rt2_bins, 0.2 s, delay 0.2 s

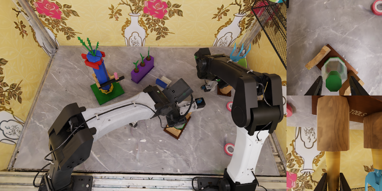R 446 -402 118, 16 -89 -42, 98 18 0, 19. L 259 -145 99, 10 -48 -87, -98 -18 -1, 45. Camera 10 -9 726, 49 3 -87, 2 -100 -2

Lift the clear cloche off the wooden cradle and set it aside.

0 128 128 127 128 128 129 255 128 128 128 128 128 128 125
